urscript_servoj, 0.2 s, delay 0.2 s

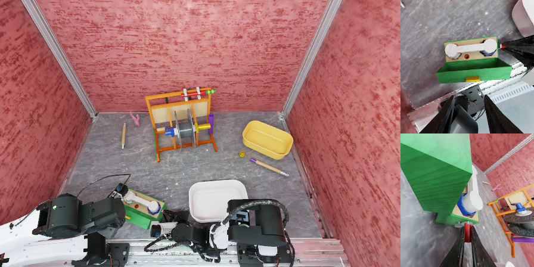R joints 85 103 26 51 36 -33, 129 70 65, 64 68 -35, 66 -26 70, 11. L joints -73 42 52 -88 -17 -43, 81 220 173, 34 -11 -93, -45 -89 -6, 50. Camera -131 -60 883, 63 -1 -77, -1 -100 0
servoj([1.4876, 1.7890, 0.4596, 0.8960, 0.6261, -0.5709]) # right
rq_move(224) # right
servoj([-1.2666, 0.7302, 0.9111, -1.5291, -0.3036, -0.7517]) # left
rq_move(117) # left

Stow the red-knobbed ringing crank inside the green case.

servoj([1.4863, 1.7902, 0.4486, 0.8619, 0.6160, -0.5730]) # right
rq_move(255) # right
servoj([-1.2631, 0.7243, 0.9223, -1.4780, -0.3384, -0.7724]) # left
rq_move(118) # left
